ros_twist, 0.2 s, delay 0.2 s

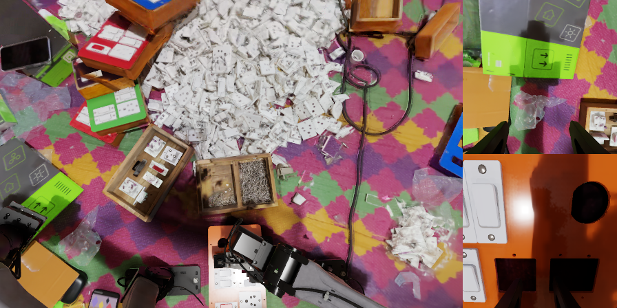R 50 -45 23, -9 20 -98, 100 2 -8, 34. L 150 448 202, 21 36 -91, 86 -51 0, 65. Camera 149 7 769, 25 -1 -97, -4 -100 0

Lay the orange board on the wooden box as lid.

right_twist: {linear: {x: 0.000, y: -0.002, z: -0.002}, angular: {x: 0.00, y: 0.00, z: 0.00}}
right_gripper: {position: 0.033}
left_twist: {linear: {x: 0.000, y: 0.000, z: 0.000}, angular: {x: 0.00, y: 0.00, z: 0.00}}
left_gripper: {position: 0.065}
